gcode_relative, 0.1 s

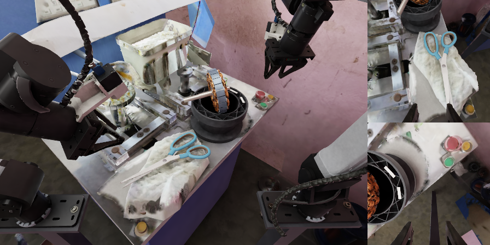R 288 -271 189, 21 7 -97, 11 -99 -5, 39. L 71 110 198, 39 -57 -72, -83 -56 0, 33. Camera -204 -16 506, 70 -2 -71, -2 -100 1

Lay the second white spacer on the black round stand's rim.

T1 G91 G1 X0.1 Y-0.8 Z0.4 A0.0 B0.0 C0.0 S39.6
T2 G91 G1 X0.0 Y0.0 Z0.0 A0.0 B0.0 C0.0 S34.2
